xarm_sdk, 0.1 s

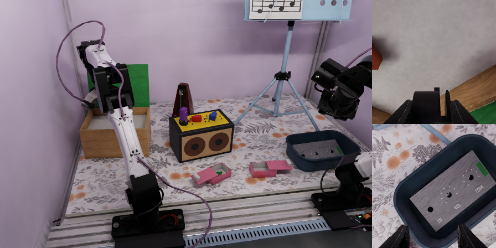R 166 -292 234, 61 -26 -75, -54 -83 -15, 33. L 456 413 158, 15 -21 -97, 78 62 -1, 24. Camera -568 289 688, 84 -13 -52, -15 -99 1
right.set_servo_cartesian([166.3, -291.7, 234.0, -168.6, -40.0, -40.4])
right.set_gripper_position(302)
left.set_servo_cartesian([455.7, 412.6, 157.9, -179.1, 14.6, 128.9])
left.set_gripper_position(221)

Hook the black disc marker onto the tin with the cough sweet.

right.set_servo_cartesian([166.5, -291.5, 234.2, -168.5, -40.1, -40.3])
right.set_gripper_position(308)
left.set_servo_cartesian([437.5, 399.3, 162.8, -180.4, 13.8, 121.0])
left.set_gripper_position(162)
